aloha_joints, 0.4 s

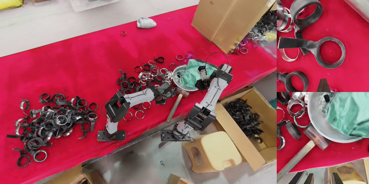R joints -37 86 88 -75 -21 -48, 285 -369 234, 44 12 -89, 25 -97 -1, 27. L joints -58 106 80 -38 -8 25, 257 -130 106, 35 -28 -89, -93 -21 -30, 0. Camera -173 36 978, 48 0 -88, -1 -100 0
[-1.012, 1.842, 1.392, -0.671, -0.147, 0.432, 0.00, -0.648, 1.498, 1.535, -1.309, -0.370, -0.838, 0.29]

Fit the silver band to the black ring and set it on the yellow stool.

[-0.964, 1.710, 1.258, -0.567, -0.046, 0.858, 0.00, -0.501, 1.340, 1.262, -1.155, -0.340, -0.740, 0.28]
